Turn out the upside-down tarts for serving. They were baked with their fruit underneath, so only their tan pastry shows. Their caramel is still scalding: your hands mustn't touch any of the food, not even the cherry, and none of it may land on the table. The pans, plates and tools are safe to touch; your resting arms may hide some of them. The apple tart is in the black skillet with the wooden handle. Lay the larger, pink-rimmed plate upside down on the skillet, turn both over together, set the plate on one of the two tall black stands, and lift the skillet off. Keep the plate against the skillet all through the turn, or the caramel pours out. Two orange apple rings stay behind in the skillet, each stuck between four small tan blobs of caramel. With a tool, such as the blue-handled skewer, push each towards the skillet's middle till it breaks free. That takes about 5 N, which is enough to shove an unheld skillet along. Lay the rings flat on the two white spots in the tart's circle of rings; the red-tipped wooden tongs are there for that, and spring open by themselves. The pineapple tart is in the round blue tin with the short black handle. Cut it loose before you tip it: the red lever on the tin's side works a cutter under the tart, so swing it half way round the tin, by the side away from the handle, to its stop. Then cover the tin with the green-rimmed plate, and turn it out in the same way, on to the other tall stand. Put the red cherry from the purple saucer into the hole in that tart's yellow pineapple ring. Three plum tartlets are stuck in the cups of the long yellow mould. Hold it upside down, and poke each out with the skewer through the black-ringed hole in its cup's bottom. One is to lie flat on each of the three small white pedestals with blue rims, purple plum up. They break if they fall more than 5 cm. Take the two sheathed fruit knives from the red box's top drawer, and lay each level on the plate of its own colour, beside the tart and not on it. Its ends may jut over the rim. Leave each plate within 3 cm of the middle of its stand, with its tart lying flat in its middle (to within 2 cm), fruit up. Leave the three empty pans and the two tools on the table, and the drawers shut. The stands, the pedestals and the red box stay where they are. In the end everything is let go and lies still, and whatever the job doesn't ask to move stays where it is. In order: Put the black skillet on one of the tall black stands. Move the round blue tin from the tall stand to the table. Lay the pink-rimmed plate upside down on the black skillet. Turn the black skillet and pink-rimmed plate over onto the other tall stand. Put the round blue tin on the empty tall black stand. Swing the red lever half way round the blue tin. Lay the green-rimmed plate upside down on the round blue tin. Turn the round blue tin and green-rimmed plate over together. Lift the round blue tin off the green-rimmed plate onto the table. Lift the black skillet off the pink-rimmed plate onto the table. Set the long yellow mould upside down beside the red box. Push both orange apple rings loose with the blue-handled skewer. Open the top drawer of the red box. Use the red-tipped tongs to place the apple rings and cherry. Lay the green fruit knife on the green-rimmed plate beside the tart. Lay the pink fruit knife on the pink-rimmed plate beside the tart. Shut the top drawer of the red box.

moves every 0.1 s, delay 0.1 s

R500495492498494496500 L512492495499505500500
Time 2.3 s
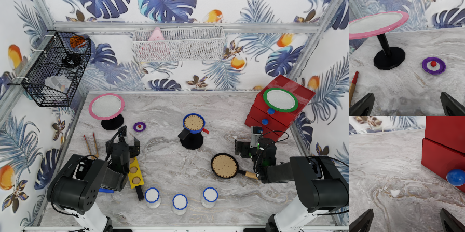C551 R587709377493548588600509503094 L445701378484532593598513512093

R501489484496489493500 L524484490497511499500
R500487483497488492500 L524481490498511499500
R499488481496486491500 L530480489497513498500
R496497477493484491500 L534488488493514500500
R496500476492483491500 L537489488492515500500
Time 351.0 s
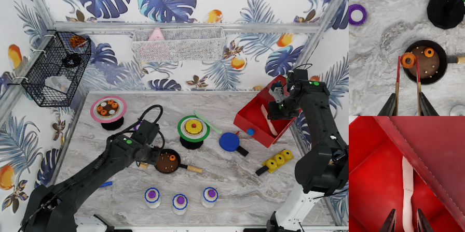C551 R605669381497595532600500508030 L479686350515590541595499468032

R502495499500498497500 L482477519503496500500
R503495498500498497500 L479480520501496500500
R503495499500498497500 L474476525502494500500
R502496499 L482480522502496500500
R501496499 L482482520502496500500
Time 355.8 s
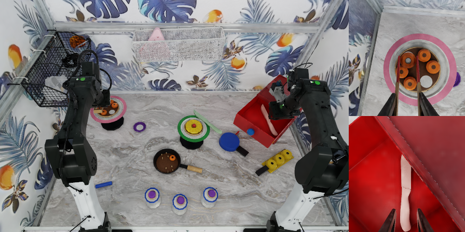C551 R606667381499595532599497510030 L422669402483587547598511516032

L499498503
L499497502
L500497502
L500497502
L500497502
L500497502
L500498502
L500498502
L500498502
L500498501
R499508500497500501500 L499504502499500500500
R499515500495500501500 L499509503
R499519500493500501500 L498512503498500500500
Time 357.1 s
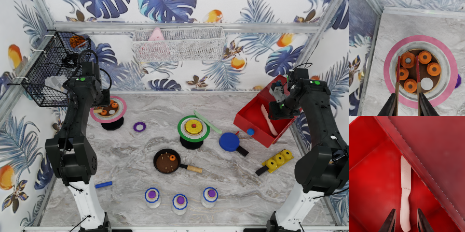C551 R606668381499595532599497510030 L422669403483587547598511516032

R499514498495500501500 L498510502
R499512497496500501500 L498510501498500499500
R499509497496500501500 L499510500497500499500
R499511496496500501500 L500511500497500499500
R499513496495500501500 L501510500
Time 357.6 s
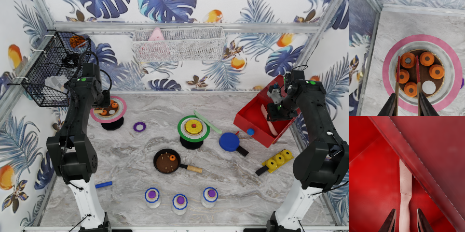C551 R606673382499596527600499510030 L421673404482588545598511516032

R499513496495500501500 L501508500498500500500
R499514496495500501500 L501507500498500500500
R499514495495500501500 L501508499
R498511495496500501500 L501508499
R498508494496500501500 L501505499
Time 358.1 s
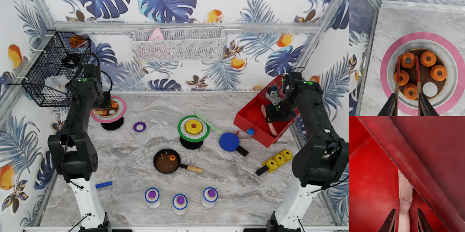C551 R607676382498597524600499510030 L421674404483588544598511516032

R499508494497500501500 L501505499
R499508494497500501500 L501505499
R499507494497500501500 L501505499
R498506495497500501500 L501505499
R498506495 L501505498
R498506495 L501505499
R499506495 L501505498
R499506495 L501505498
R498506495 L501505498
R498506495 L501505498
R498506495 L501505498
R499506495 L501505498
R499506495 L501505498
R499506495 L501505498
R498506495 L501505498
R498506495 L501505498
R498506495 L501505498
R499506495 L501504499
R499506495 L501504499
R499506495 L501504498
R498506495 L501504499
R498506495 L501504498
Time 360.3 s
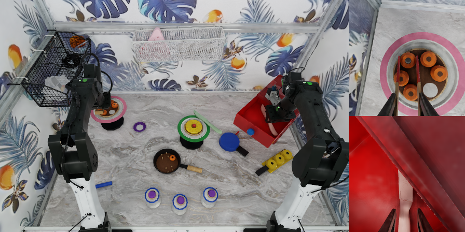C551 R606676382498597523600500510030 L421675404483588544598511516032

R498505496 L501504499
R499504497 L501504498
R499504497 L501504498
R499504497 L501504498
R499503497 L501504499
R499503497 L501503499
R499503497 L501503499
R499503497 L501503499
R499503497 L501503499
R498503497 L501503499
R498502498 L501503499
L501503499
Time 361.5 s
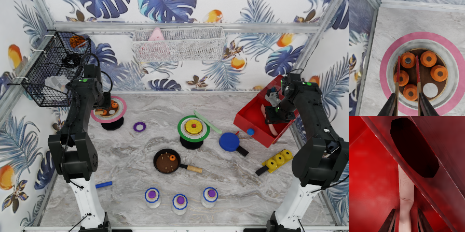C551 R606677381498598522600500510030 L421675404483588544598511516032

L501503499
L501503499
L501503499
L501502499
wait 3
L500500499499500500504
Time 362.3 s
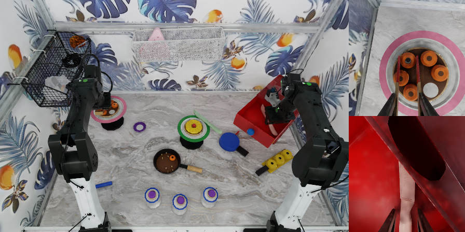C551 R606678381497598521600501510030 L421675404483588543598511516032

hold
hold
hold
L500498499
L500498499
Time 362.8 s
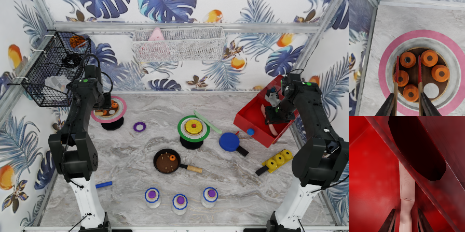C551 R606678381497598521600501510030 L421676404483589542598511516036

L500490499502500500500
L501482498504500500500
L504474489505501500500
L507467481506501500500
L517464470506507501500
L525464465505512501500
L524470473505512500500
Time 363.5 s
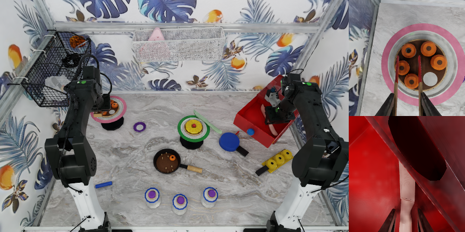C551 R606678381497598521600501510030 L422672398483589543598512515036

L529480481503517500500
L532491483501521500500
L538498481500526500500
L542495481501528500500
L542490483503529499500
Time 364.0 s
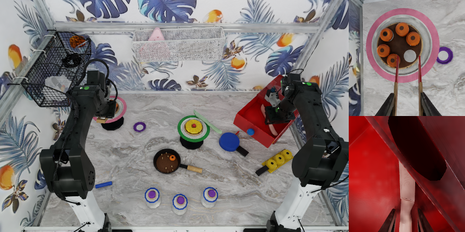C551 R606678381497598521600501510030 L432671389491590543599513494036

L541489484504529499500
L541492483504529499500
L542496482503529499500
L542497482503530499500
L542498482503530498500
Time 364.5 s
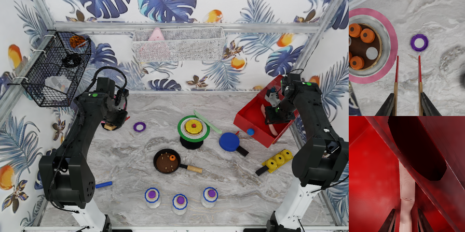C551 R606678381497598521600501510030 L446674382504591541591513461036

L542498481503529498500
L542499481503529498500
L542500480503529498500
L542502480503529497500
L541504480503529497500
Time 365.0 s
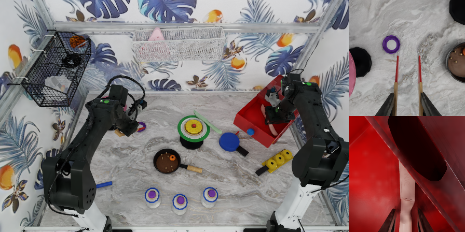C551 R606678381497598521600501510030 L460679374516593534573512433036

L541504480503529497500
L542505480503529496500
L542506479502529496500
L541508479502529496500
L541511479501529496500
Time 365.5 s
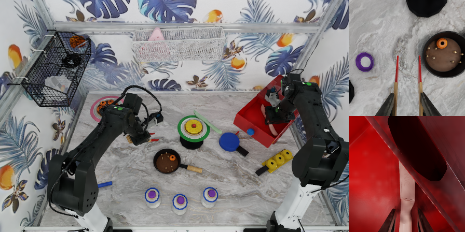C551 R606678381497598521600501510030 L475686366526593524544511411036

L530507485501521496500
L527510486500519496500
L525512487499517496500
L526514485498517497500
L523510487498515497500
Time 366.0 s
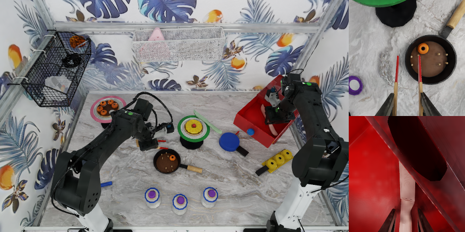C551 R606678381497598521599501510030 L483690362531593518524511404036

L517509490499511496500
L511509493499507496500
L510511493499506496500
L510510494499505496500
L511509494499505496500
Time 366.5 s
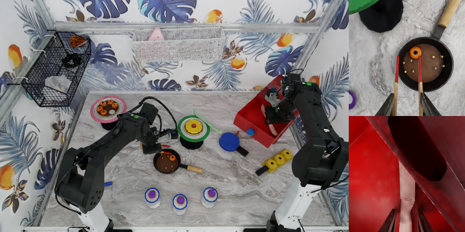C551 R606678381497598521599501510030 L487696360531594514515510402036

L510507494499505495500
L510508494499505495500
L510507494498504496500
L509504494498504496500
L509501494499504496500
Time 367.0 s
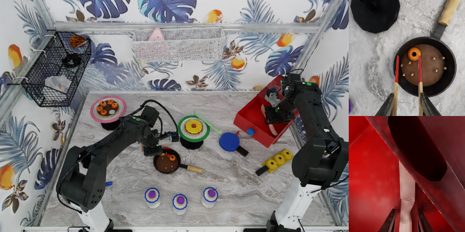C551 R606678381497598521599501510030 L487699360532594514513510401036

L508499494499503496500
L508499494499503496500
L507498494498503496500
L507498493498503496500
L507498493498503496500
L507499493498503496500
L507499493498503496500
L507499493498503496500
L507499493498503496500
L507498493498503496500
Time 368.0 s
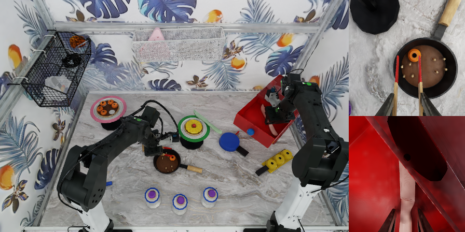C551 R606678381497598521599501510030 L488699360532594514512510401036

L506499494498502497500
L504498496499502497500
L503499497
L502499497
L501499497
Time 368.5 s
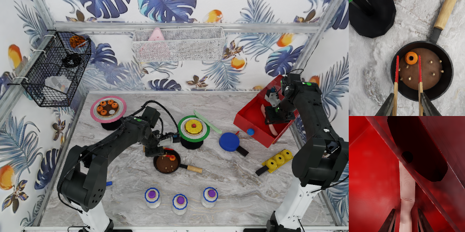C551 R606678381497598521599501510030 L489699359535593512511509401036

L501498498
L501498498
L501498499
L501498499
L501498499
L501498499
L501498499
L501498499
L500498499
hold
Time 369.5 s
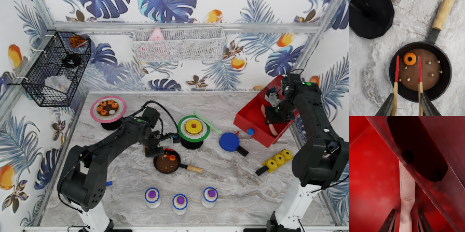C551 R606678381497598521599501510030 L490699358536593511510508401036

hold
L500498500
L500498500
L500504500499500501500
L501509500498500502500
L500510500497500502500
L500513501496500502500
L501512501497500502500
L501511502497500502500
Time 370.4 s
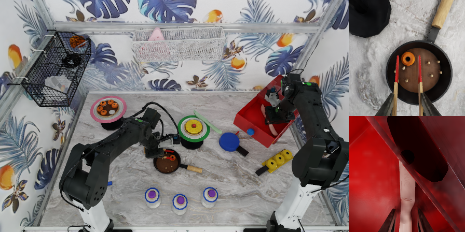C551 R606678381497598521599501510030 L489702358535593508510505401036

L501509502
L502509503498500502500
L502508504498500502500
L502508504
L502505504
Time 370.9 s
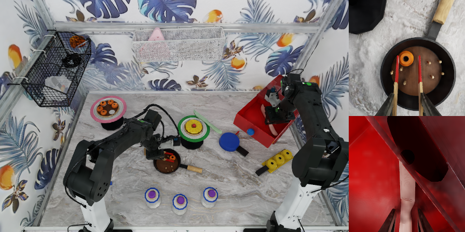C551 R606678381497598521599501510030 L489706358533594505510501401036

L502501505
L502499505
L502499504
L502499504
L502499504
L502499504
L502499504
L502500503
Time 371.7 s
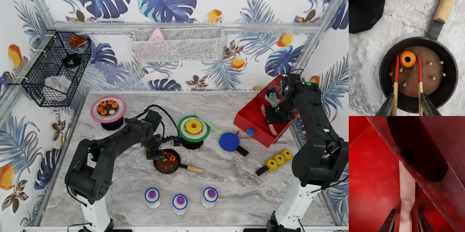C551 R606678381497598521599501510030 L490707358533594504510501400036

L501500502
hold
hold
hold
hold
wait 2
